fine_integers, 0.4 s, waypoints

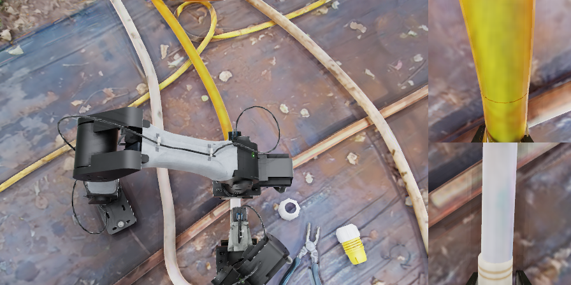R 221 -51 22, 19 44 -88, 91 -41 -1, 31. L 270 60 43, -1 0 -100, 90 -43 -1, 25. Camera 150 -75 1003, 13 25 -96, 89 -45 0
22054,-5062,2240,-23593,-15148,-5936,3057,27019,5965,4264,-26479,-16734,174,2536

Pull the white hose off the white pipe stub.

22462,-4458,4865,-24907,-13674,-6060,0,29486,6538,7469,-27365,-15104,-238,0
